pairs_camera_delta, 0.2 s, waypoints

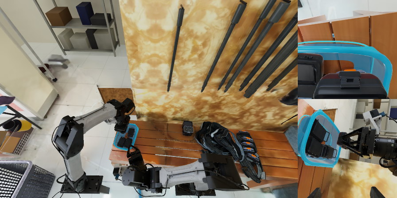R -91 275 678, -40 -43 81, -15 -84 -52, 62. L -162 193 834, 1 63 77, 22 -76 62, 61. Camera 846, 0 -64 -77

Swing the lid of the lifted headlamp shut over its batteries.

R: position x=+0 y=+0 z=+0 grip=+1 | L: position x=-2 y=+11 z=+9 rotation rx=-0.4 ry=+0.5 rz=+0.4 grip=-10
